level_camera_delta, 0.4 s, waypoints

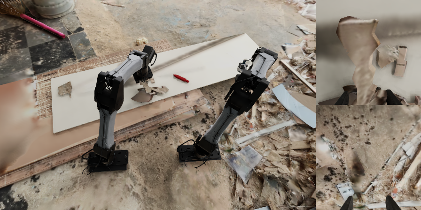R 433 779 505, -4 100 -1, 100 4 -2, 44. L -103 820 605, -10 97 24, 91 0 40, 50. Camera 891, -1 88 47, 100 1 0

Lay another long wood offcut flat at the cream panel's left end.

R331498546509487500499 L338493483498508498494
